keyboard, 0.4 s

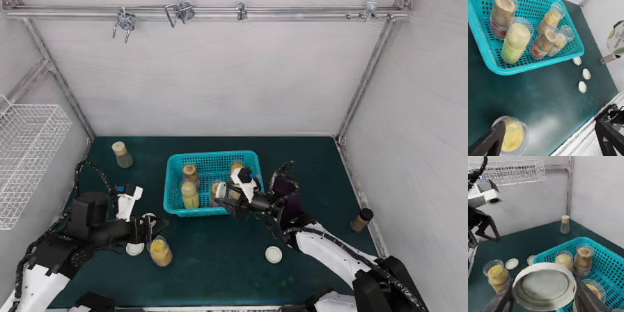R -26 636 408, -92 11 37, 38 8 92, 58. L -213 670 332, 61 60 52, 79 -52 -32, 88. Camera 895, 1 76 65, 100 -1 0

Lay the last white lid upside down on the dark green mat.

R> d45 f19 w18 k6 e2 l8 x15 L> a6 f19 s12 i3 e3 j10 x1
